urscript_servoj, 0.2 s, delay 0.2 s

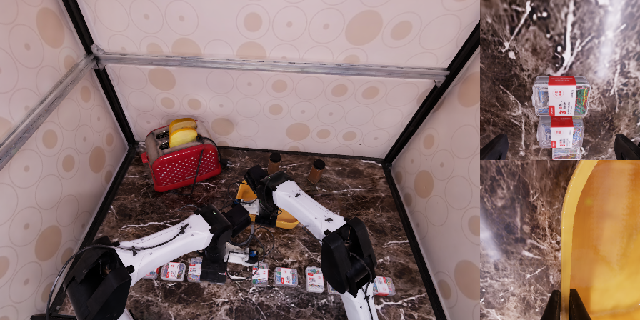R joints 37 129 111 -66 5 -46, 378 -42 63, 13 -2 -99, 98 -14 13, 6. L joints -45 97 71 -66 0 46, 209 102 87, -2 2 -100, -100 -1 2, 93. Camera -44 24 859, 65 4 -76, 8 -100 2
servoj([0.6456, 2.2547, 1.9355, -1.1559, 0.0932, -0.7962]) # right
rq_move(239) # right
servoj([-0.7867, 1.6972, 1.2353, -1.1432, -0.0053, 0.7954]) # left
rq_move(1) # left

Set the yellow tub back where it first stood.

rq_move(255) # right
servoj([-0.7867, 1.6911, 1.2481, -1.1545, -0.0053, 0.7954]) # left
rq_move(0) # left
